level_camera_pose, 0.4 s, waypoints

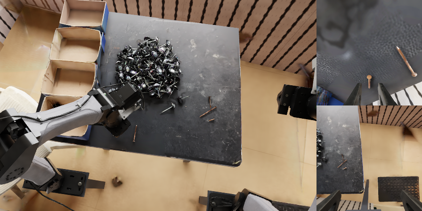R 351 586 212, 8 88 47, 99 0 -17, 92. L -146 870 217, 0 100 0, 71 0 -71, 26. Camera 903, 0 95 32, 100 0 0
R588646303508588547599500483092 L464718304500600500571500429026

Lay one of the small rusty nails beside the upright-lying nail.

L461721302496600496570500429027
